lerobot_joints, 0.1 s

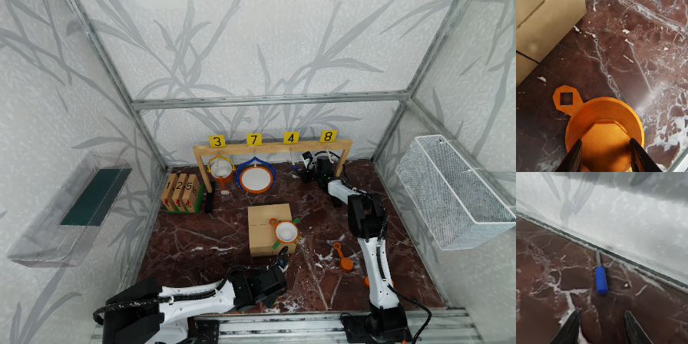R joints 8 148 112 5 -19 -11, 663 -162 34, 75 43 -51, 49 -87 -1, 37. L joints -70 81 39 -20 -10 -23, 131 23 42, 31 -37 -88, -71 -70 4, 42. Camera -54 50 869, 65 1 -76, -2 -100 -3
{"right_j1.pos": 7.6, "right_j2.pos": 148.2, "right_j3.pos": 111.8, "right_j4.pos": 4.7, "right_j5.pos": -18.7, "right_j6.pos": -11.0, "right_grip.pos": 40, "left_j1.pos": -69.6, "left_j2.pos": 80.8, "left_j3.pos": 38.6, "left_j4.pos": -20.5, "left_j5.pos": -10.3, "left_j6.pos": -23.0, "left_grip.pos": 46}

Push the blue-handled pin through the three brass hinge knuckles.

{"right_j1.pos": 7.6, "right_j2.pos": 148.2, "right_j3.pos": 111.8, "right_j4.pos": 4.7, "right_j5.pos": -18.7, "right_j6.pos": -11.0, "right_grip.pos": 40, "left_j1.pos": -69.5, "left_j2.pos": 81.2, "left_j3.pos": 39.1, "left_j4.pos": -21.7, "left_j5.pos": -10.1, "left_j6.pos": -23.1, "left_grip.pos": 0}
